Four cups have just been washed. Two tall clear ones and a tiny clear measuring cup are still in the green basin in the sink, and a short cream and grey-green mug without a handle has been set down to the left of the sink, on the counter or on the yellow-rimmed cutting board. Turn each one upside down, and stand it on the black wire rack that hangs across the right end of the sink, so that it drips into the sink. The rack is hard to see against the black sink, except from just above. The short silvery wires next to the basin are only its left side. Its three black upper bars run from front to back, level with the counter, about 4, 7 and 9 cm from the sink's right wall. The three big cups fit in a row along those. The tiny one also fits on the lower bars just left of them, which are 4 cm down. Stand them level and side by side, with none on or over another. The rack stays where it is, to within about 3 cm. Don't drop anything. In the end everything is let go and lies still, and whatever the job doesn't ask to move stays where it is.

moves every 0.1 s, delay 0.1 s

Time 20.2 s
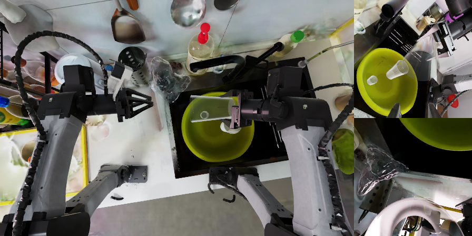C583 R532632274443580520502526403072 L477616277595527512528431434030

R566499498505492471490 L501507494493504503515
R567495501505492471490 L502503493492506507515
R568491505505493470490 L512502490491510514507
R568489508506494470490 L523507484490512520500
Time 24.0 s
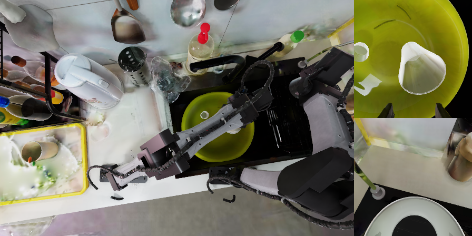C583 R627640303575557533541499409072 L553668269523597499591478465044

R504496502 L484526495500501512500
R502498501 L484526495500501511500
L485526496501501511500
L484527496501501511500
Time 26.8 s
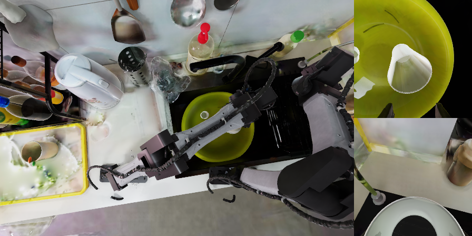C583 R628638303577555533540499408072 L556665269529596497589472465044

L495504500
L497502501
L497502500
L497502500
L497502500
L497502500
L497502500
L497502500
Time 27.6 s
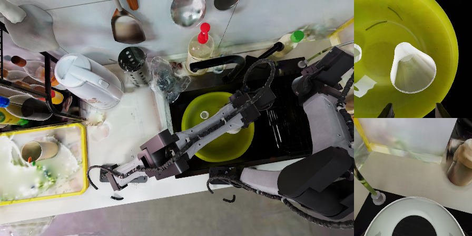C583 R628638303577555533540499408072 L555666269527596497590474465044

L498502500
hold
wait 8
R500510503 L494515499501500505500
R501521506 L488529498502500510500
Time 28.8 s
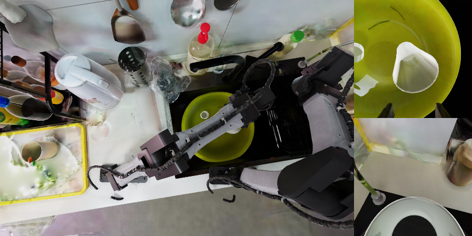C583 R628639303577555533540499408072 L554666269526597498590475465044

R500522506 L487532497502500511500
R500520505 L489542498500500510500
R501512504 L493548498499501508500
R503507504503501498490 L495550498499500506500
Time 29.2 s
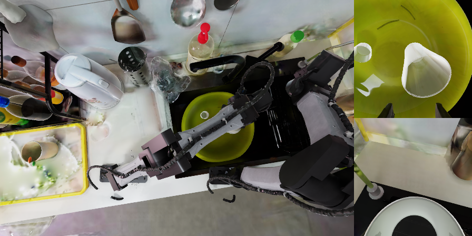C583 R628647305576556532541497409072 L552671269519598500592482465044

R502504502503501499490 L498539500500500503500
R502504501 L501532501
R501503501 L504526501
R501504501 L504527501
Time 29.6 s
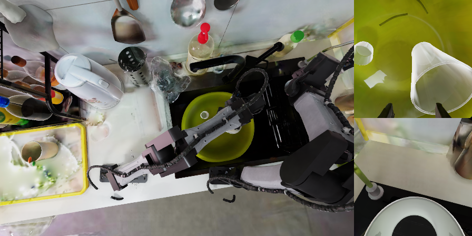C583 R628649305576555533541498409072 L550680269516599499592485465044

R501506501 L502529500
R501504501 L501527499
R501502501 L500525499
L500523499
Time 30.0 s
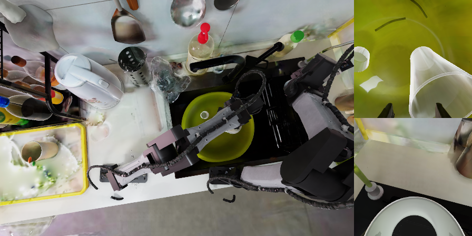C583 R628651305577555533541498409072 L551684270517599500592484465044

L499524499
L498526498
L498525498
L498522498
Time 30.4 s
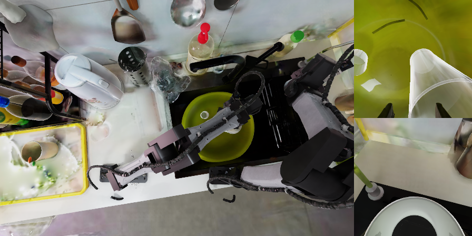C583 R628651306577555533541499409072 L552686270518598500592484465044

L498518498
L498516498
L498516498
L497516498
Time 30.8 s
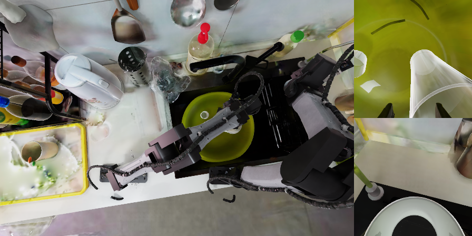C583 R628651306577555533541499409072 L552687270518598500592484465044

L497516498
L497516498
L497516498
L497516498
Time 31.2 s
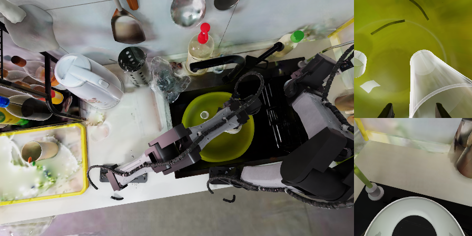C583 R628651306577555533540499408072 L552687270518598500592483465044

L497514497
L498512498
L498510498
L498510498
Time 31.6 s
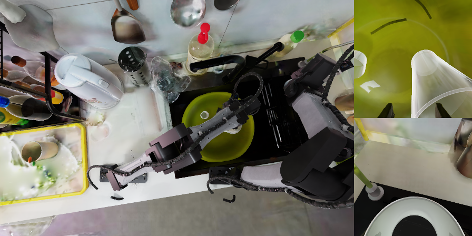C583 R628651306577555533540499408072 L551689270517599500592484465044

L498510498
L498510498
L499509498
L499509498
L499509498
L499508498
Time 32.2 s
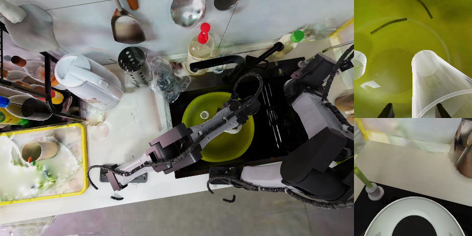C583 R628651306577555533540499408072 L551689270517599500592484465044

L499507499
L499507499
L499507499
L499507499
L499507499
L499506498
L499506499
L499506499
L499505499
L499504499
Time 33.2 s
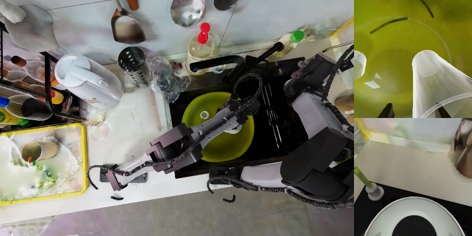C583 R628651306577555533540499408072 L551690270516599500592485465044

L499504499
L499504499
L499504499
L499504499
L499504499
L499504499
L499504499
L499504499
R500500500500500500522 L499504499499501501460
R500500500500500500522 L499503499500501501460
R500500500500500500519 L500501499500500501479
hold
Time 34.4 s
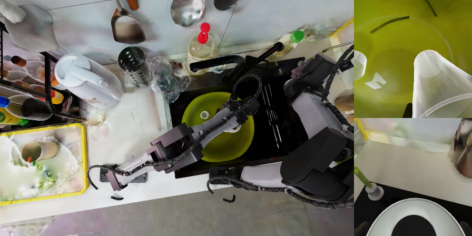C583 R628651306577555533540499408092 L551691269515599499592485465006

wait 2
R492489497
R484479494
R472463489 L501486500
R463447485 L502472500
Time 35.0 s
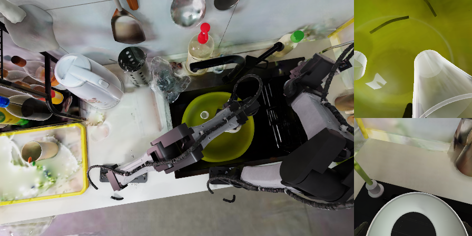C583 R626650305576556533541498409092 L551691269515599500592486464006

R459449482502499507500 L502450500
R457461480501499515500 L504429501
R457477478499498523500 L503414498499503490496
R454486479498497527500 L498406493498507484496
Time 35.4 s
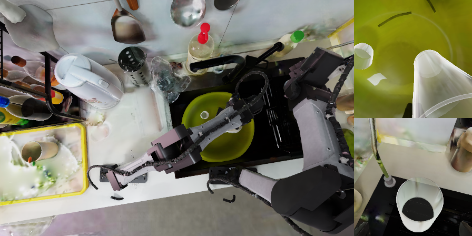C583 R614635301573558535542503409092 L551684269512599499593489464006

R449492477498497530500 L486403489497509478496
R445493475498497531500 L481401486497511472496
R442493474498497532500 L475404493498510467496
R441491473498498532500 L476409501499508463496
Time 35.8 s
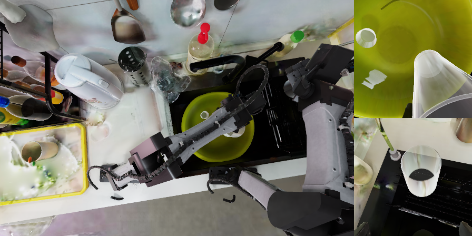C583 R602633296556575535542511410092 L543665264522597493588477459006

R440490472498499532500 L473414506501505460496
R438489472497499533500 L470416507503504459496
R437489472496499533500 L465420506504503458496
R436487472496499533500 L464420506506502457496
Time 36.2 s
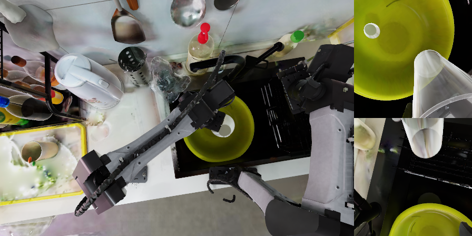C583 R588631289533589532538519410092 L528648264545589492581456461006

R435487473496499532500 L461427508508502457496
R434485474495499532500 L459433508509502457496
R434484477495500532500 L457442510511503457496
R435482478495500532500 L456447510513504458496
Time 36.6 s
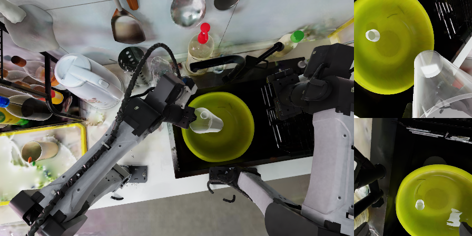C583 R572629284507596527533524409092 L509636268569573499568435467006

R436482479495500533500 L461452509515505460496
R436481480495500533500 L467454508517507462496
R437478482495500533500 L477455504519509466496
R437476483495500533500 L482457501519509469496
